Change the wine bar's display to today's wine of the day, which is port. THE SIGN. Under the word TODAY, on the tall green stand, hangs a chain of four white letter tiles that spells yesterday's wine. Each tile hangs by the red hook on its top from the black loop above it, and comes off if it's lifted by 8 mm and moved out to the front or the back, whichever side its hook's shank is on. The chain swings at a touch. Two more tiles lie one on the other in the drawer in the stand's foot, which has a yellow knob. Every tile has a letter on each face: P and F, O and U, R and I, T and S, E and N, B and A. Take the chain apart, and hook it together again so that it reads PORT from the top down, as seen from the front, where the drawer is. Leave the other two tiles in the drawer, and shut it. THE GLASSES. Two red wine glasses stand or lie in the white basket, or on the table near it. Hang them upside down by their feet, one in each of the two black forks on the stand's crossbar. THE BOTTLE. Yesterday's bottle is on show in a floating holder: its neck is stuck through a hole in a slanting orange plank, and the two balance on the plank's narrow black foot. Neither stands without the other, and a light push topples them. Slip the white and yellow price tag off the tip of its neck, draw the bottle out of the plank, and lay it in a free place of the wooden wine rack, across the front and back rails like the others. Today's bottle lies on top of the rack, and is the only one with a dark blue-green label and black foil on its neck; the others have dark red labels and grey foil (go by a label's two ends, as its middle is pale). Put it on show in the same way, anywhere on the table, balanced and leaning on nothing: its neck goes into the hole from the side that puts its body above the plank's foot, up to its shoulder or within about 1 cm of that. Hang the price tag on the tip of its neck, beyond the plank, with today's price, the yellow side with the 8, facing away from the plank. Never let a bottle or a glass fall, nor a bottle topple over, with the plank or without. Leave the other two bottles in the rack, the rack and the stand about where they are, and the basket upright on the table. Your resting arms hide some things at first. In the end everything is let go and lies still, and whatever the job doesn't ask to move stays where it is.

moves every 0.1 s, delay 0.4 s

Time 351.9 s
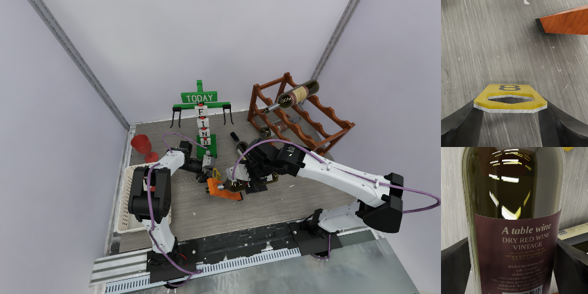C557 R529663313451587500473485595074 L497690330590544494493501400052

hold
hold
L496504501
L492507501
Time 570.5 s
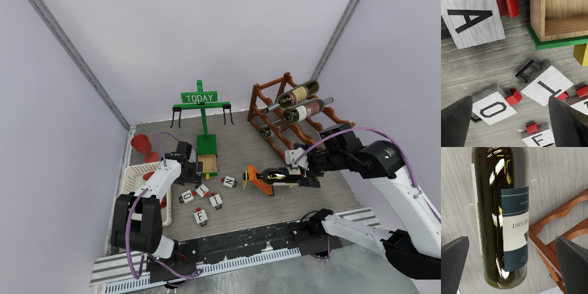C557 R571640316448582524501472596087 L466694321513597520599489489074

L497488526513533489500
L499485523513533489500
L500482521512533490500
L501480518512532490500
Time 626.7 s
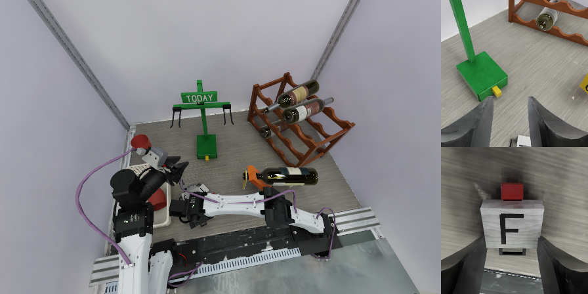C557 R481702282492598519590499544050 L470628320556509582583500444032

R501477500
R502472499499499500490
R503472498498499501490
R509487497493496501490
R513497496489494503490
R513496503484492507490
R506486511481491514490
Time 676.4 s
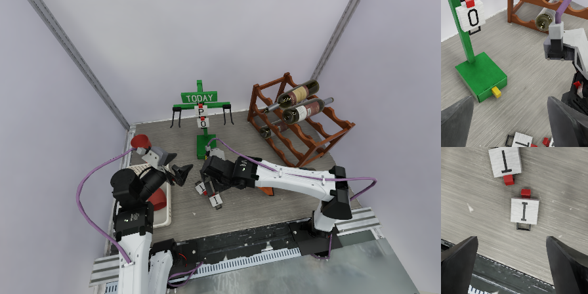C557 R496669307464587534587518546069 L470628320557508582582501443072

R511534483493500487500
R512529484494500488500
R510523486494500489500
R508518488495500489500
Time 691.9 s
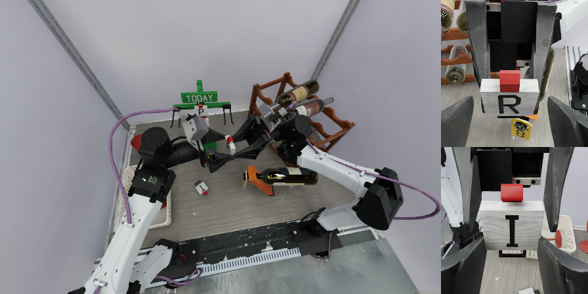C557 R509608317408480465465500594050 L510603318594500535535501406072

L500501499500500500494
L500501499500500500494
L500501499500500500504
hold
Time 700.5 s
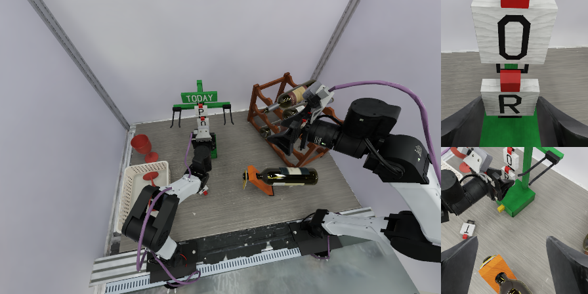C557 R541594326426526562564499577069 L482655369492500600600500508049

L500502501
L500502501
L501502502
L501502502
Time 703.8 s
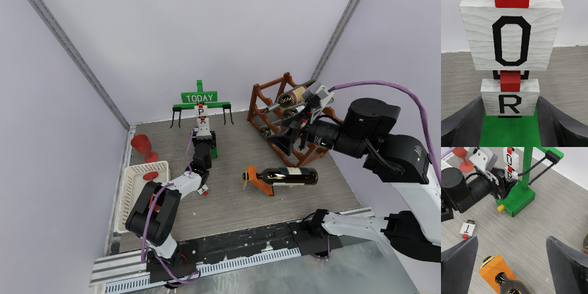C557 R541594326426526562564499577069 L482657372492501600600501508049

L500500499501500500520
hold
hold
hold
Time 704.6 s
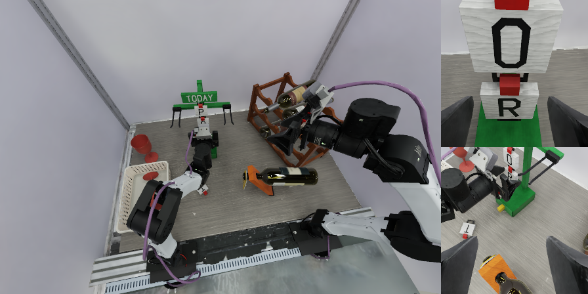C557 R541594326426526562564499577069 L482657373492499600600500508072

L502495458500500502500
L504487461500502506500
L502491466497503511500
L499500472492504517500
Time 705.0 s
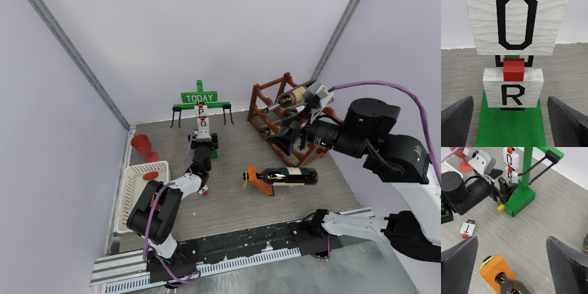C557 R541594326426526562564499577069 L481663368493504600600502507072

L499512474487504522500
L500520475484506526500
L500524476483507528500
L498526476482508529500
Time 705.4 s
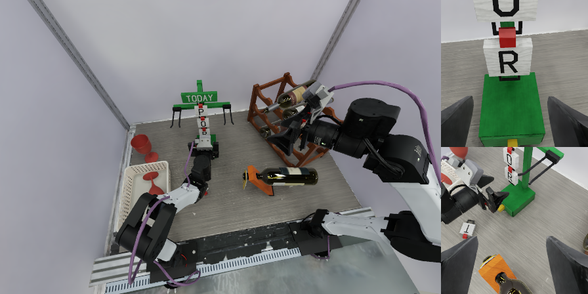C557 R541594326426526562564499577069 L483659359496503600600507504072

L498525476482509528500
L498524476482510528500
L499522476482510528500
L498521476483510527500
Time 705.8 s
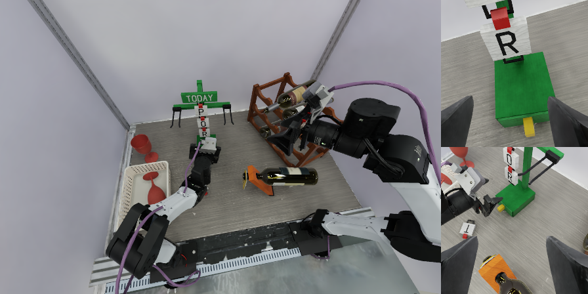C557 R541594326426526562564499577069 L482662354499515599596528497072

L498518477483511527500
L497513478484511526500
L497509479485511526500
L497504481485512525500
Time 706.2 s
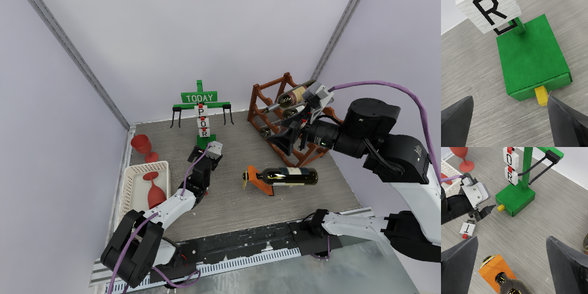C557 R541594326426526562564499577069 L481669349501531595586548483072

L497502481485512524500
L495501481485513524500
L494502480485513524500
L493502479485514524500
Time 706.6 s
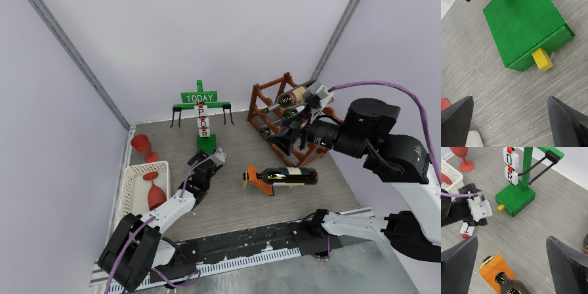C557 R541594326426526562564499577069 L480675343501546589570563466072

L493501479485514523500
L492499480485515523500
L492497480485516522500
L492496481484517522500
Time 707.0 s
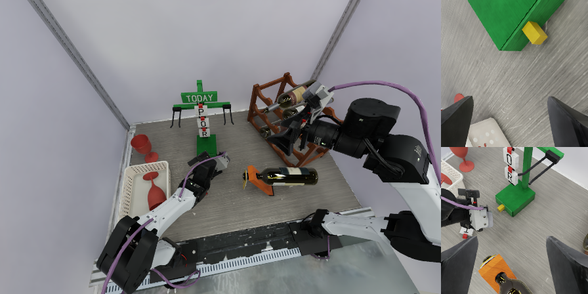C557 R541594326426526562564499577069 L478678339499559581552569450072

L491496480484517522500
L491495480484518521500
L491496480484519521500
L490497480483520520500
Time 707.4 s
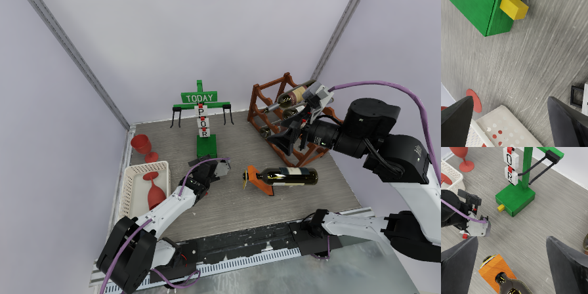C557 R541594326426526562564499577069 L475680335496570571531569434072

L491496480483520520500
L491495481483521519500
L490496482483521519500
L492497482482522518500
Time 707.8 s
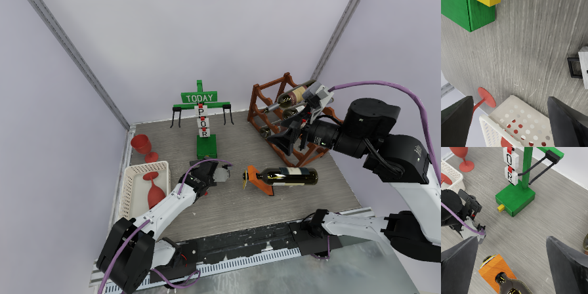C557 R541594326426526562564499577069 L474680331494579562508562422072

L493498481482522517500
L496499481481523517500
L499500481480524517500
L501502480480524517500
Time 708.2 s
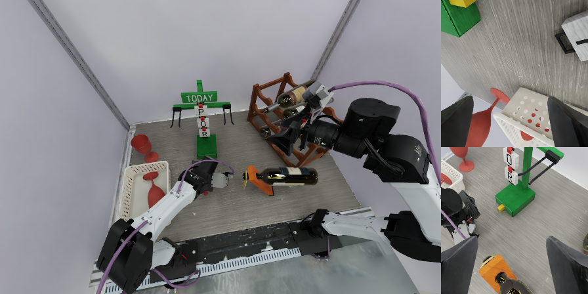C557 R541594326426526562564499577069 L473679329493585552484551415072

L503501479480525516500
L505502477481526515500
L506502476481526515500
L506504475481527514500
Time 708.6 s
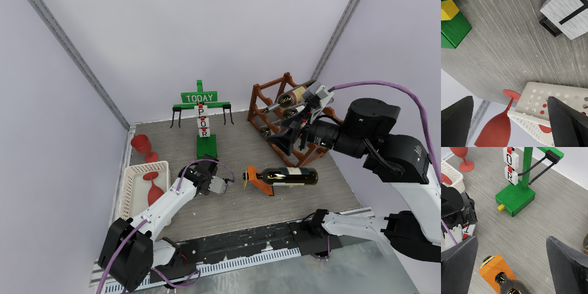C557 R541594326426526562564499577069 L473679327492590542462536415072

L505505475481527514500
L503508476482524513500
L503510478483522511500
L501514481486517509500
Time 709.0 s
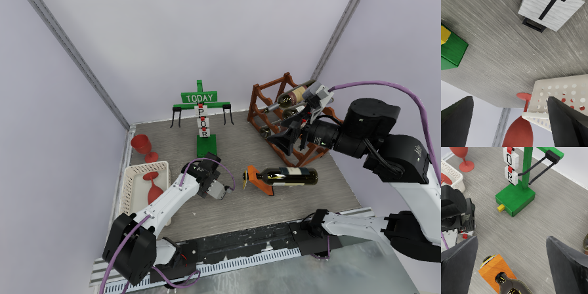C557 R541594326426526562564499577069 L476679324490594533441521422072

L499516483489512507500
L498516485492508506500
L497517484493506505500
L497517484493505505500
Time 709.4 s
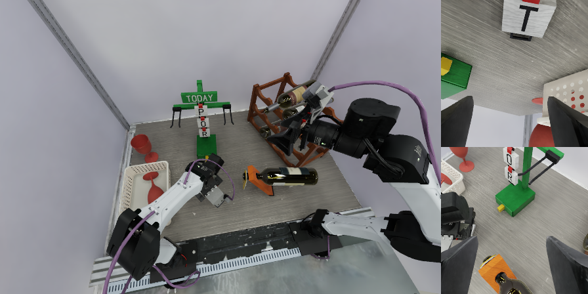C557 R541594326426526562564499577069 L478682322488596524426508433072

L497515485493504505500
L497514486493504504500
L496515486493503504500
L495517484493503504500
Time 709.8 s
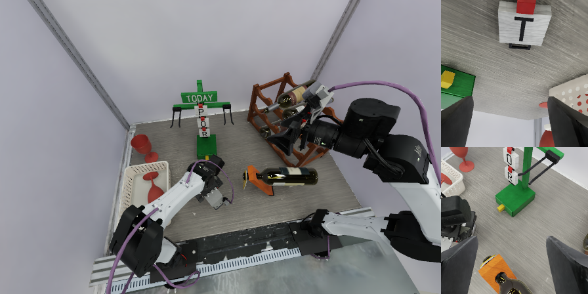C557 R541594326426526562564499577069 L478685321488597523423506436072

L495515484493503504500
L495512485494503504500
L495508485494503504500
L495507485494502504500
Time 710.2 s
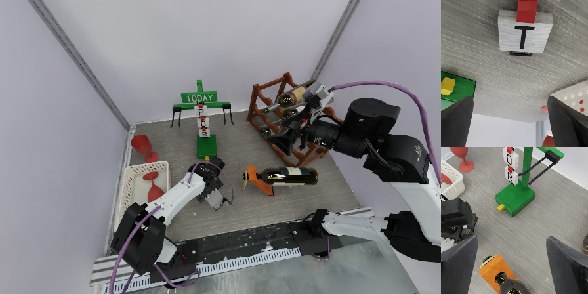C557 R541594326426526562564499577069 L478687322488597523423506437072

L495507485493502505500
L494506484493502505500
L494506485493502505500
L494505487494502504500
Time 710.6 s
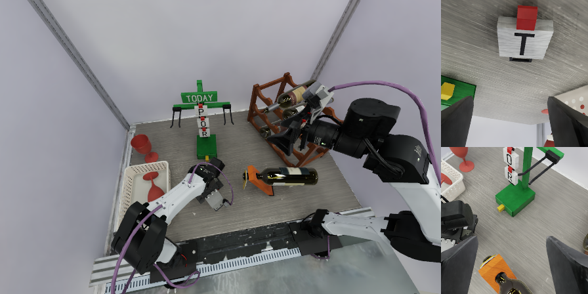C557 R541594326426526562564499577069 L479689322489597523423506437072

L495503490496501503500
L497502494497501502500
L499500498
hold
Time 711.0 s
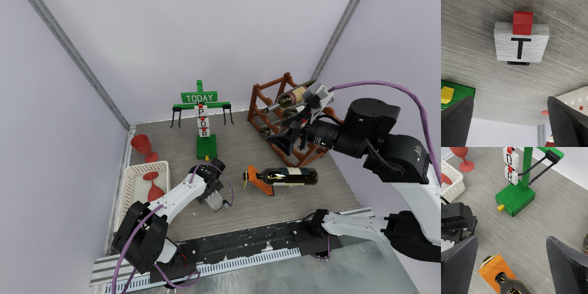C557 R541594326426526562564499577069 L478690320487597520422503438072

L501499502
L501499502
L501498503
L501498503
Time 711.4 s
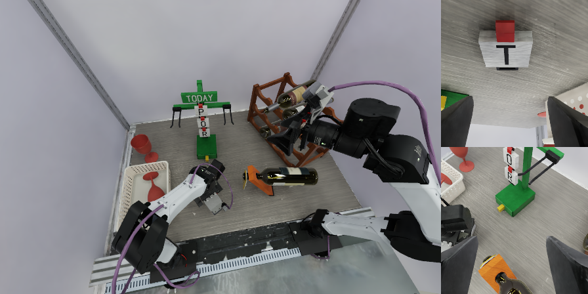C557 R541594326426526562564499577069 L477691318485597517421499439072

L501498502
L501498502
L501498502
L501498502
L501498502
L502498502
L501498502
L501499502
L501498502
L502498502
L502508503
L502515504501499499500
L501517503
L500521501
L499523497
L498523496
L498522496499498501500
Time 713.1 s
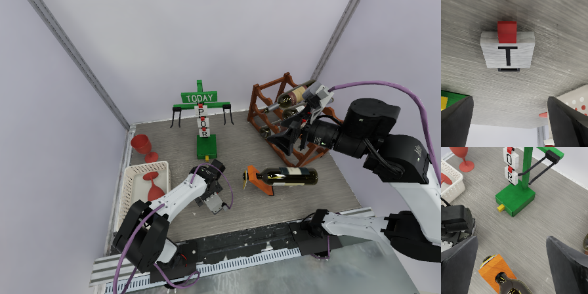C557 R541594326426526562564499577069 L478692319486597518421500439072

L497519496
L497518496
L496518495
L496518495
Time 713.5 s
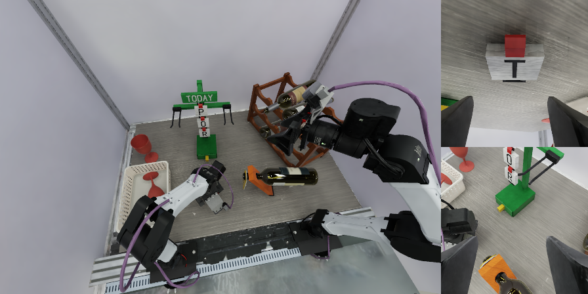C557 R541594326426526562564499577069 L479696320486597519421500439072

L495516495
L495513495
L495510494
L495509493498498501500
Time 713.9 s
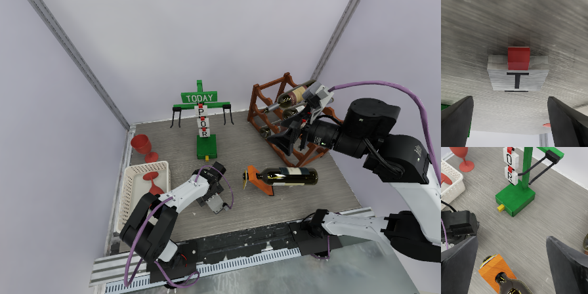C557 R541594326426526562564499577069 L479699320486597519421501439072

L494509493498498502500
L494509492498498502500
L495508493498498502500
L496505496
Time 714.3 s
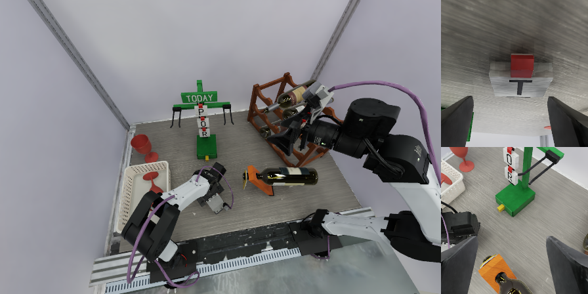C557 R541594326426526562564499577069 L479700321487597520421502439072

L498501499
hold
hold
hold
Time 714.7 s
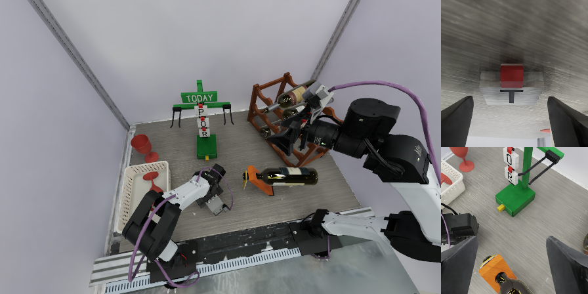C557 R541594326426526562564499577069 L478702319485597517422499438072

L500500500500500500470
L500500500500500500470
L500500500500500500478
L500500500500500500494
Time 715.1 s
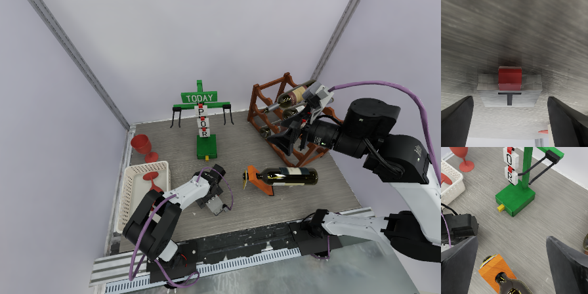C557 R541594326426526562564499577069 L478703319485597517422499437072

L500499500500501500494
L500500500500500500493
L500487500
L499475500
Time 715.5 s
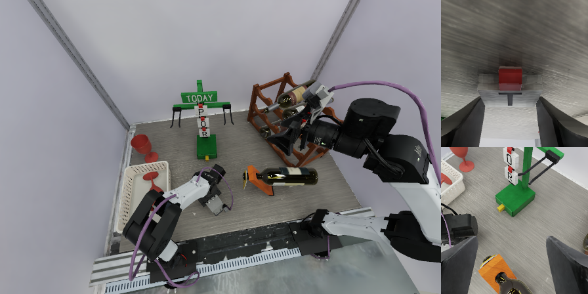C557 R541594326426526562564499577069 L478703319485597517422499437049

L499467501502499499490
L500460504504497497504
L501464510508492494500
L499472512510487492500
L498482515511482491490
L497487518514479489490
L495490521516476487504
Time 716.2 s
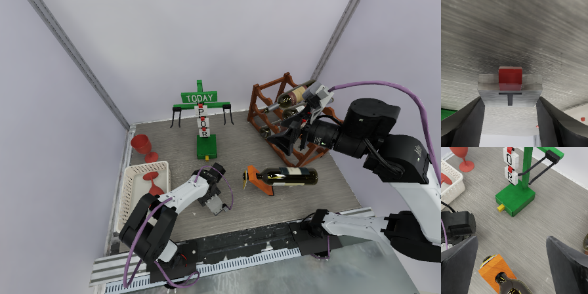C557 R541594326426526562564499577069 L478696318486597518423501436049

L495493524518475486500
L494494523518474485500
L496494525518474484490
L498493526519475483490
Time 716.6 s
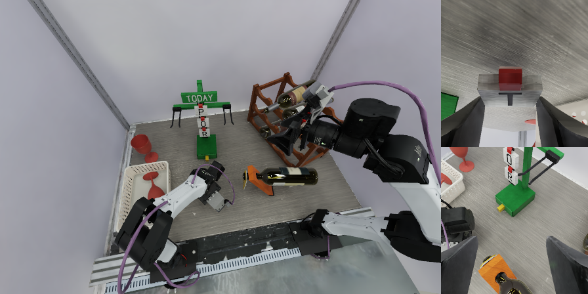C557 R541594326426526562564499577069 L477695320489597523434510425049

L499492527520475483504
L501490527520475482500
L503488528520475482500
L505486528520475481490
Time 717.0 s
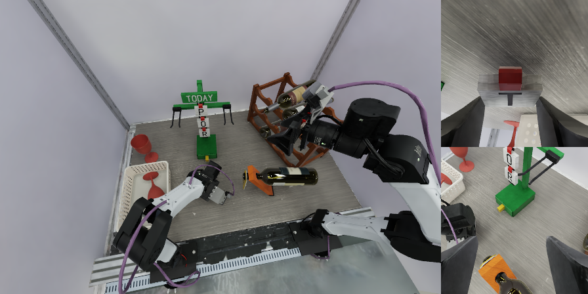C557 R541594326426526562564499577069 L475697324492594532454525415049

L507485527520476480490
L507485526519476480504
L508485525519476479500
L508483525520477479500
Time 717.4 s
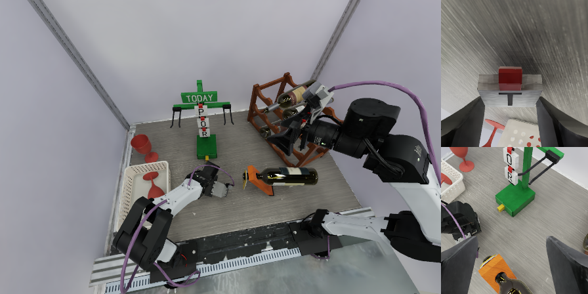C557 R541594326426526562564499577069 L475698328495590543477541412049

L509482525520477478490
L510481524519478478490
L512479525520478477504
L513478524520479476500
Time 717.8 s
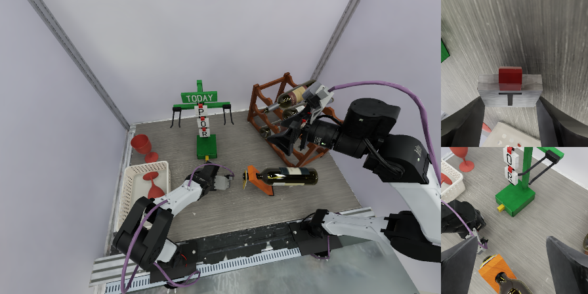C557 R541594326426526562564499577069 L477697332498584554502554416049

L513479523520479475500
L513478522520480475490
L514475523520481474490
L514474522520481474504
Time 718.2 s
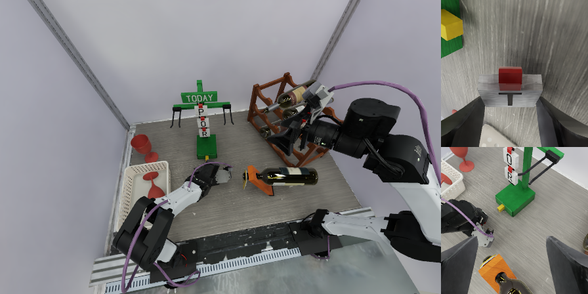C557 R541594326426526562564499577069 L478696336500577564528561426049

L514473522520481473500
L513472521521482473500
L512472520521482472490
L510471519521483472490
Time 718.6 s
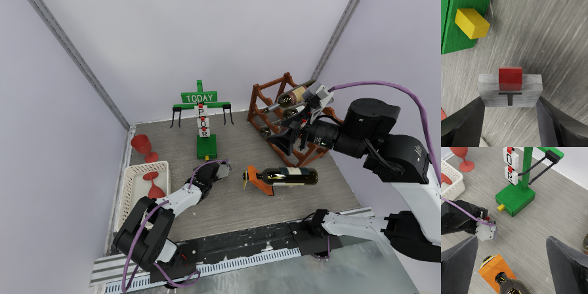C557 R541594326426526562564499577069 L480694338501569572551562440049

L510468519521483472504
L510466519521483471500
L509465519521483471500
L508464518521484470490
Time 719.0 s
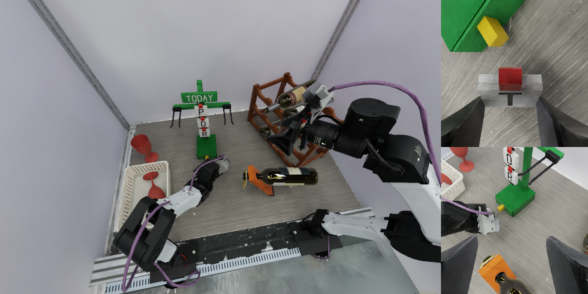C557 R541594326426526562564499577069 L482692340501560580571556457049

L506464516521484470490
L505464515521484470504
L504463516522484470500
L504461517522485470500
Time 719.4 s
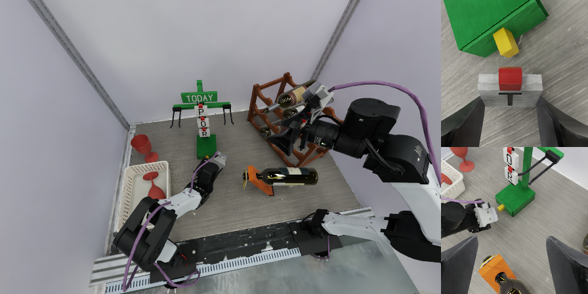C557 R541594326426526562564499577069 L483690343500550587586544475049

L503461519522486470490
L502464522520487473490
L501467525518489476504
L500473534515492482500
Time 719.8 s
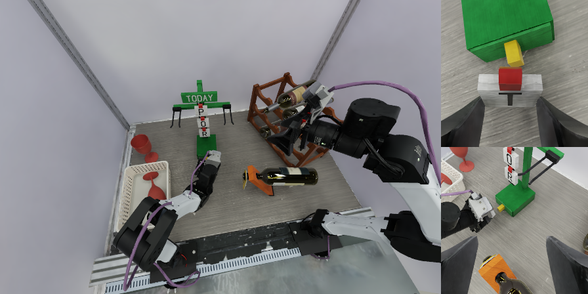C557 R541594326426526562564499577069 L483687344496539592596527492049

L498475541512494487500
L498472542512495490490
L502467541512498491490
L505468537512500493504
